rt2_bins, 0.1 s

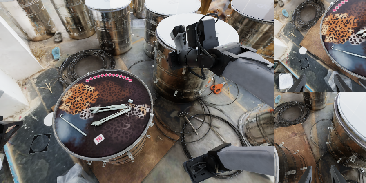R 411 -195 555, 76 4 -64, 5 -100 -1, 34. L 272 368 616, 64 -16 -75, -49 -84 -24, 51. Camera 56 61 922, 54 -14 -83, -30 -95 -3

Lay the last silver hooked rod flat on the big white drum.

0 122 148 125 128 129 137 159 128 128 128 128 128 128 117
